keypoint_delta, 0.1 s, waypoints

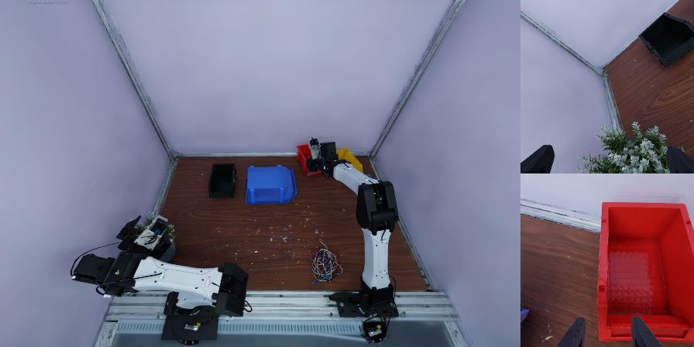R 243 771 715, -20 66 73, 97 0 26, 40. L -350 607 295, -6 32 94, 73 66 -18, 89. Camera 881, -1 77 64, 100 1 0

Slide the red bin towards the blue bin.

R491517517501501499501501499 L500500500497496502504502500
